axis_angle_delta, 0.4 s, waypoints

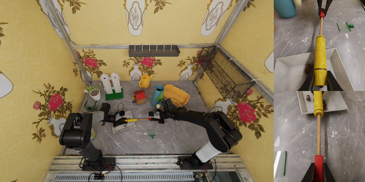R 283 -52 53, 9 70 -71, 99 4 16, 14. L 271 150 47, 7 -86 -51, -100 -9 1, 21. Camera -59 61 802, 64 0 -77, -1 -100 -1

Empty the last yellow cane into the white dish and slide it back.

right position: -3.8 -0.9 1.8; rotation: 0.56 0.44 0.70 3.8; gripper: 0.0
left position: -0.5 1.5 0.3; rotation: -0.73 0.41 -0.55 2.6; gripper: 0.0
